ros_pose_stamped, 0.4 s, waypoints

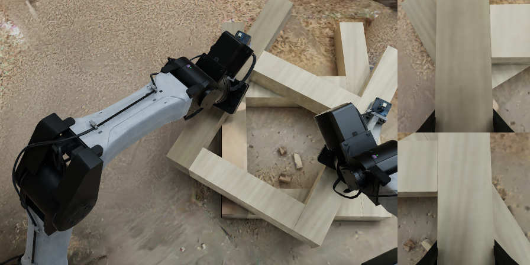R 248 -277 89, 42 -27 -87, -52 -85 1, 55. L 393 -36 89, 43 -24 -87, -52 -86 -2, 53. Camera -1 -1 859, 36 3 -93, 0 -100 -3
right_pose: {position: {x: 0.2483, y: -0.2766, z: 0.0889}, orientation: {x: 0.930, y: -0.260, z: 0.248, w: 0.073}}
right_gripper: {position: 0.0554}
left_pose: {position: {x: 0.3930, y: -0.0359, z: 0.0885}, orientation: {x: 0.931, y: -0.261, z: 0.249, w: 0.061}}
left_gripper: {position: 0.0534}

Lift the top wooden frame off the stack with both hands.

right_pose: {position: {x: 0.2483, y: -0.2766, z: 0.1269}, orientation: {x: 0.931, y: -0.258, z: 0.247, w: 0.071}}
right_gripper: {position: 0.0143}
left_pose: {position: {x: 0.3910, y: -0.0359, z: 0.1265}, orientation: {x: 0.932, y: -0.259, z: 0.245, w: 0.067}}
left_gripper: {position: 0.0125}
